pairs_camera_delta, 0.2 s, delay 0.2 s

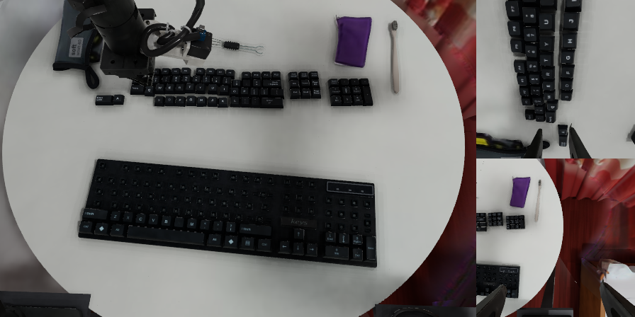R 353 -123 314, 1 -4 100, 100 4 -1, 92. L -147 -137 573, 5 32 94, -2 95 -32, 24. Camera 535, -2 -42 -91

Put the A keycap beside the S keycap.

R: position x=+0 y=+0 z=+0 rotation rx=+0.1 ry=+0.0 rz=-0.1 | L: position x=-50 y=+0 z=+1 rotation rx=-0.9 ry=-0.4 rz=+1.5 grip=-1
